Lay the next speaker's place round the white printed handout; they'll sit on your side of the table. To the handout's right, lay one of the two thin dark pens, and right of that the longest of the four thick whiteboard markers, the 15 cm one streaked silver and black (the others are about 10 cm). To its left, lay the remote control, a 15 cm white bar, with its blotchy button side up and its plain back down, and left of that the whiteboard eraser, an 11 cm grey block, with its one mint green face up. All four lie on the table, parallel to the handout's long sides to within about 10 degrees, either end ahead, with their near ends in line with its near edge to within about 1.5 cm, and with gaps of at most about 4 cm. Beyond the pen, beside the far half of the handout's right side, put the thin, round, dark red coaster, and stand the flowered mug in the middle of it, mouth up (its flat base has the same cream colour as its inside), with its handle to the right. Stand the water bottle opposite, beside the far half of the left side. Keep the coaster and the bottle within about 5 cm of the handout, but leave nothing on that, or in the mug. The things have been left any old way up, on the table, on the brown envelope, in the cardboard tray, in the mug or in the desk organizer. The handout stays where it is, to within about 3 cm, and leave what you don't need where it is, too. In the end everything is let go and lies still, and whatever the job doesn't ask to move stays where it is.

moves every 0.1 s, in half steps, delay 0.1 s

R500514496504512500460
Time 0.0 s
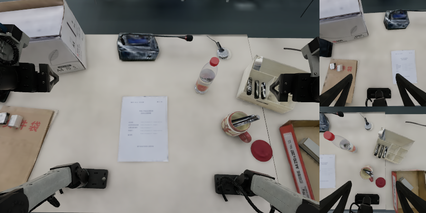C571 R595607301504591541600495501094 L419604305498589546600504496094

R500526491510522502460
R500536485515534504478
R498526486523542502500
R500522491529546502500
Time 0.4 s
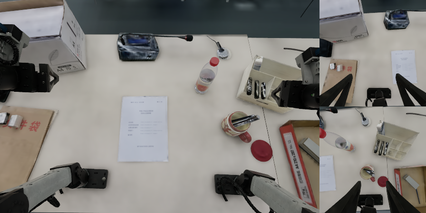C571 R595614298506591540600497491053 L419604305498589546600504496094

R505524496531550501500
R510526498532552503500
R511524499532554503500
R513524499532556503500
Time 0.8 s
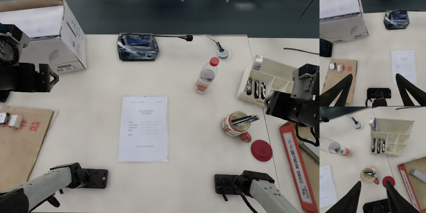C571 R593622294515588546596499471053 L419604305498589546600504496094

R513524499532556503500
R514524496532558503500
R515524495532558503500
R515508500527544501500
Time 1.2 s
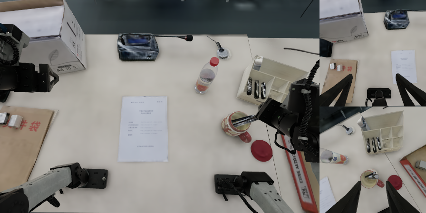C571 R593630291525583549587503450053 L419604305498589546600504496094

R517504499525542502500
R515502500525540502500
R511510495522538501500
R513506494520530500500
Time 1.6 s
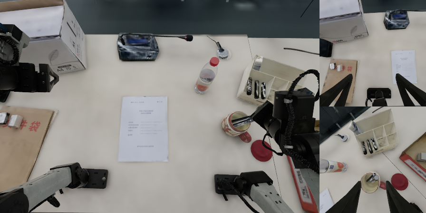C571 R593634289533580550577509437053 L419604305498589546600504496094

R514500496517528499500
R514498496517524499500
R509502496517524499500
R510506493515524500500
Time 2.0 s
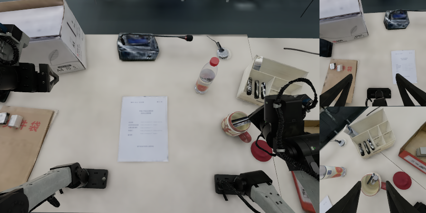C571 R593637288538578550570512429053 L419604305498589546600504496094

R510506493514524498500
R511500495514520498500
R512496497512514497500
R511492499510510498500
